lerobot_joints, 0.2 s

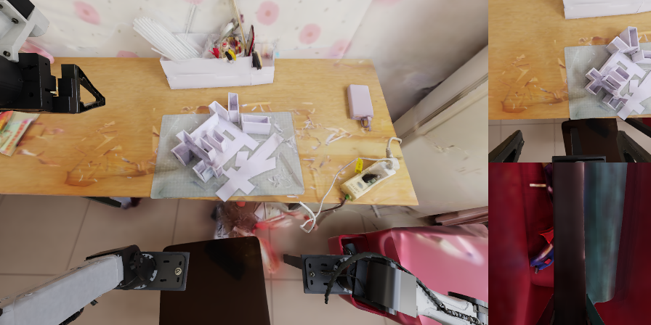R joints -109 203 85 41 -5 -118, -68 -502 274, 1 -25 -97, 18 -95 25, 25. L joints 13 76 99 -85 8 12, 271 287 1046, 47 -3 -88, -3 -100 3, 92. Camera 56 -1 1291, 40 1 -92, 2 -100 -1
{"right_j1.pos": -108.5, "right_j2.pos": 202.8, "right_j3.pos": 85.5, "right_j4.pos": 41.3, "right_j5.pos": -4.9, "right_j6.pos": -118.1, "right_grip.pos": 27, "left_j1.pos": 12.8, "left_j2.pos": 76.5, "left_j3.pos": 98.6, "left_j4.pos": -85.1, "left_j5.pos": 8.0, "left_j6.pos": 11.9, "left_grip.pos": 99}

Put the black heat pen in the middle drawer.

{"right_j1.pos": -107.8, "right_j2.pos": 204.5, "right_j3.pos": 88.4, "right_j4.pos": 39.7, "right_j5.pos": -4.4, "right_j6.pos": -117.1, "right_grip.pos": 0, "left_j1.pos": 12.8, "left_j2.pos": 76.5, "left_j3.pos": 98.6, "left_j4.pos": -85.1, "left_j5.pos": 8.0, "left_j6.pos": 11.9, "left_grip.pos": 100}
